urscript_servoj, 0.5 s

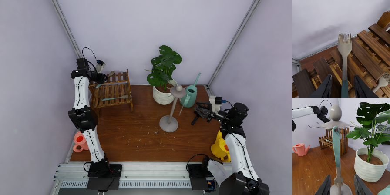R joints -21 54 40 6 -78 -8, 270 -231 327, 54 84 -4, 84 -54 0, 38. L joints 15 125 138 -61 30 29, 550 361 292, 68 -34 -65, -45 -89 -1, 38. Camera -116 52 883, 63 0 -78, 0 -100 0
servoj([-0.3715, 0.9389, 0.6979, 0.1048, -1.3611, -0.1382]) # right
rq_move(148) # right
servoj([0.2661, 2.1803, 2.4131, -1.0641, 0.5298, 0.5128]) # left
rq_move(148) # left

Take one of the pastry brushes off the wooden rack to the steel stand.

servoj([-0.4132, 0.9211, 0.7011, 0.0273, -1.4055, -0.1888]) # right
rq_move(149) # right
servoj([0.2548, 2.2086, 2.4129, -1.0389, 0.5292, 0.5047]) # left
